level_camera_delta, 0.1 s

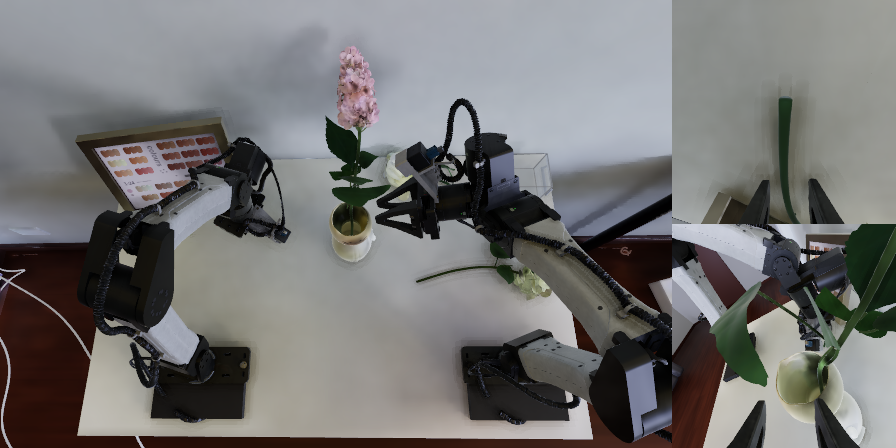R 50 676 249, -96 27 -1, 12 45 88, 35. L -248 896 316, -16 98 11, -47 2 -88, 27. Camera 910, -4 95 32, 100 4 0

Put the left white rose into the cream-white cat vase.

R500500500500500500501 L498504501501500500487
